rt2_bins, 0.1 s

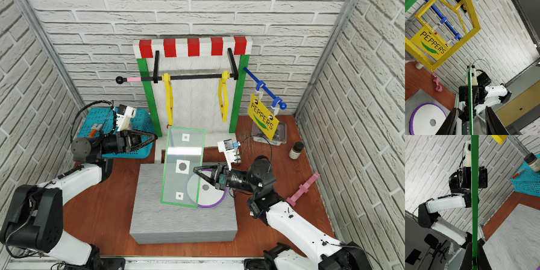R 227 -47 302, 21 97 6, 62 -9 -78, 4. L 309 98 358, 7 -98 17, -63 9 77, 30. Camera -115 -57 903, 62 0 -78, 0 -100 1

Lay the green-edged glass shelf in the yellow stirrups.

0 128 128 128 128 128 128 255 128 128 128 128 128 128 166
